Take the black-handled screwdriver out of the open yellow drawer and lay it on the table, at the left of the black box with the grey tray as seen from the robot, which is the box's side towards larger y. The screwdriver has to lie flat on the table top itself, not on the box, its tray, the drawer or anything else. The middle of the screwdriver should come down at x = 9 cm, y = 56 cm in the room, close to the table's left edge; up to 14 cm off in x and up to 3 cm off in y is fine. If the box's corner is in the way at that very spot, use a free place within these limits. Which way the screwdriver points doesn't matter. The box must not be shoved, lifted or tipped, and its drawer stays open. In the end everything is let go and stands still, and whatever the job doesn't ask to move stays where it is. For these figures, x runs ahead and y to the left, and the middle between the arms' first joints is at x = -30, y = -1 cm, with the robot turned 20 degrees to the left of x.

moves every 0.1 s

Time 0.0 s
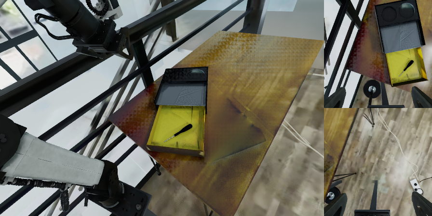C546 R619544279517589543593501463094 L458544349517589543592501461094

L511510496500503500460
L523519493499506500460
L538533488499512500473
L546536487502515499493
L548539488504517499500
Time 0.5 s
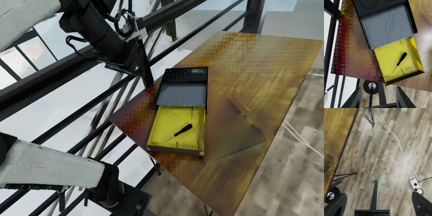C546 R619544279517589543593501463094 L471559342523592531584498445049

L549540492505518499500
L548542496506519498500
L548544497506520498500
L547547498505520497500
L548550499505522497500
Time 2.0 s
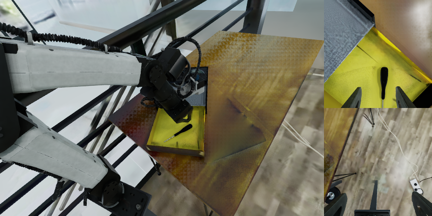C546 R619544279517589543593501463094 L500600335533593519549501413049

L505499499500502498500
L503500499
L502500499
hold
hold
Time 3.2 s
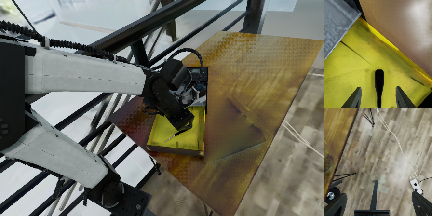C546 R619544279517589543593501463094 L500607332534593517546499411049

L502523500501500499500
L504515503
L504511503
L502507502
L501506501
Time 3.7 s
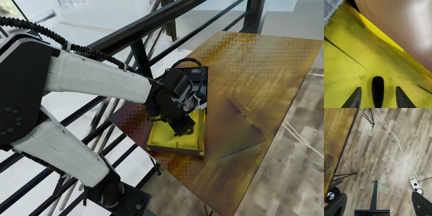C546 R619544279517589543593501463094 L501614332534592517546499411049

L500504501
L499503500
L498503499
L498503499
L498502499
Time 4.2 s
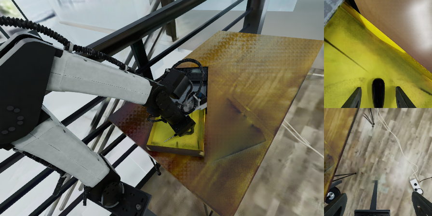C546 R619544279517589543593501463094 L501615332535592517546500411049

L498501499
hold
hold
hold
hold
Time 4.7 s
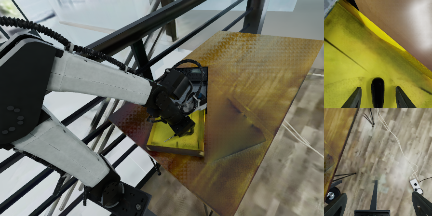C546 R619544279517589543593501463094 L501615332534592517546499411049

L500500501500500500461
L500500501500500500461
L500500500500500500480
hold
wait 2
L499480501500500500505
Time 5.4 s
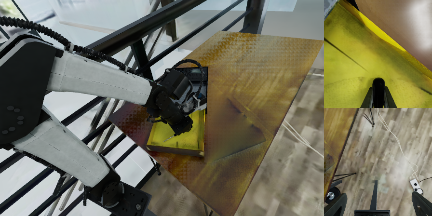C546 R619544279517589543593501463094 L501615332534592517546499411015

L499461502
L497438509
L497421515
L493442510
L489471498498502502500
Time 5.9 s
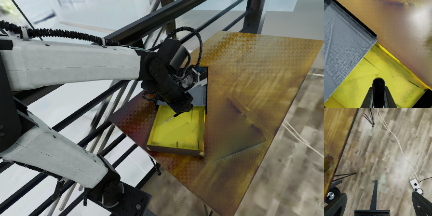C546 R619544279517589543593501463094 L503595338537590522548501412015

L487495488495503504500
L490498489496503503500
L494495494498502501500
L496494496
L497493498
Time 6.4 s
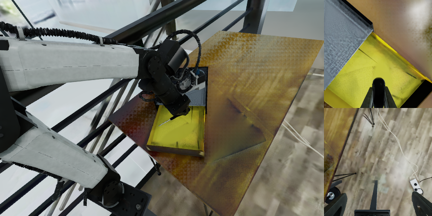C546 R619544279517589543593501463094 L500596335534593516546499411015

L499493499
L500493501
L502495502
L502496503
L502497502
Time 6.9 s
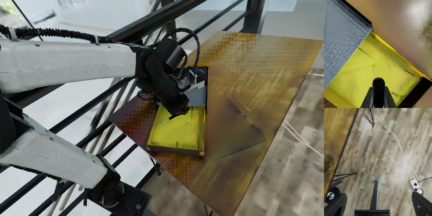C546 R619544279517589543593501463094 L500594335535592517545499411015

L502498502
hold
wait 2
L494498516500498500500
L488495531500497500500
L480493553500494501500
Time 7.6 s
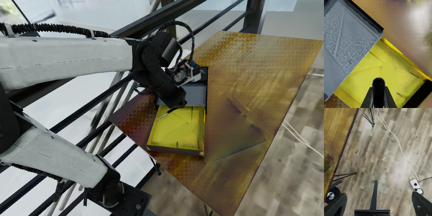C546 R619544279517589543593501463094 L498590342536591521549500413015

L475498564498493502500
L472503568497493503500
L471505567496493502500
L472506566496493502500
L472508566495493501500
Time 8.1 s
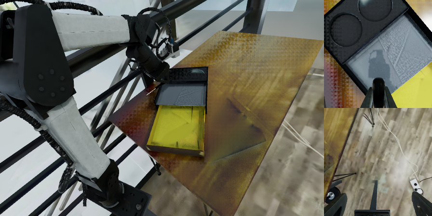C546 R619544279517589543593501463094 L486586374532591528563502422015

L472513566495493501500
L472518565494492501500
L473529563494492501500
L474537561493493501500
L479553546493495501500
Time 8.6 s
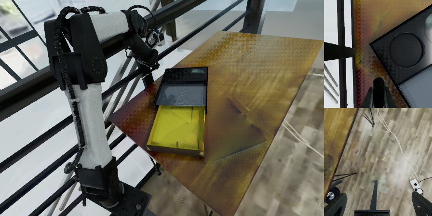C546 R619544279517589543593501463094 L473590405528590533573502431015

L484565534493497501500
L492568515493500501500
L499561512497501500500
L502549510
L502544507
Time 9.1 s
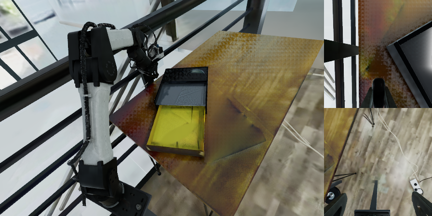C546 R619544279517589543593501463094 L470606411527592529574499433015

L502542504
L501541502
L501536500
L501530499
L501527498
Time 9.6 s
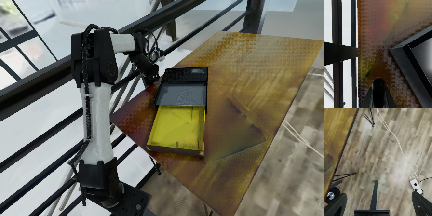C546 R619544279517589543593501463094 L470611413527591530574500433015

L501527498497501500500
L500527496496501500500
L500527496496501500500
L500524495496500500500
L500515497
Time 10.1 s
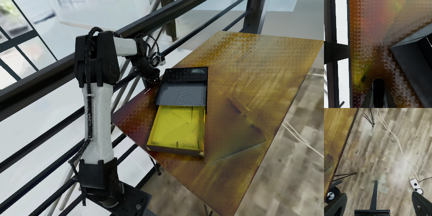C546 R619544279517589543593501463094 L470617411527592527573498432015

L500504500
hold
hold
hold
hold
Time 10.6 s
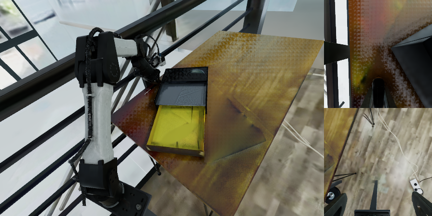C546 R619544279517589543593501463094 L470617412527592528573499432015

L500500499500500500534
L500500499500500500534
L500500499500500500520
L500499500
L499488499
L499477498
L498459495
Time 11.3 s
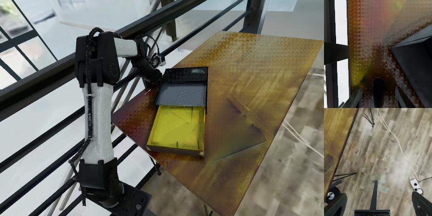C546 R619544279517589543593501463094 L470617412528592528573498432048

L497441492
L496429483
L494420475
L495432478
L496454483
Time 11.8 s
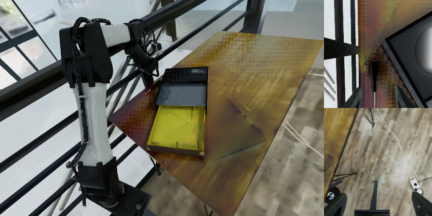C546 R619544279517589543593501463094 L469599408528591530574500432048

L497478487
L497492488497500501500
L497492489497500501500
L498491491
L498490494
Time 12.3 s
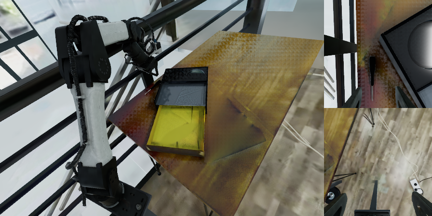C546 R619544279517589543593501463094 L469598406527592527574498432048

L498489497
L499488499
L499488502
L500490503
L500494503
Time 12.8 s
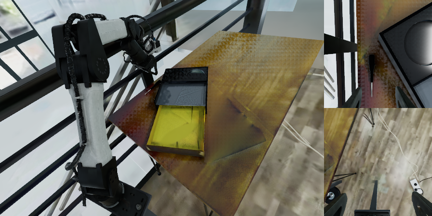C546 R619544279517589543593501463094 L469595404527592527574498432048

L500498503
L500499503
L500499503
L500499502
hold
hold
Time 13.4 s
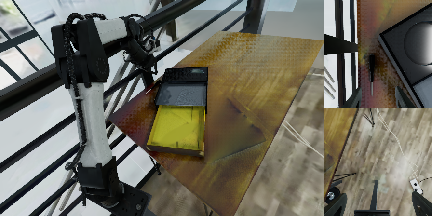C546 R619544279517589543593501463094 L469595405527592527573498432048

hold
hold
hold
hold
hold
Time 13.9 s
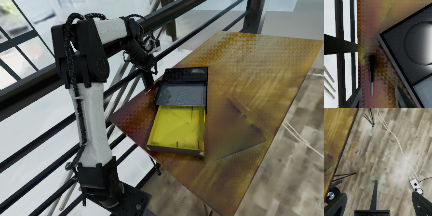C546 R619544279517589543593501463094 L469595405527592527573498432048

hold
hold
hold
hold
hold
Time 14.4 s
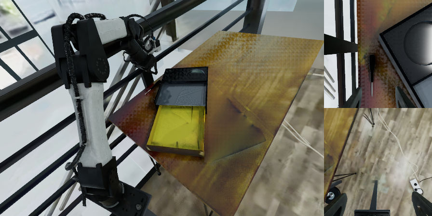C546 R619544279517589543593501463094 L469595405527592527573498432048

done
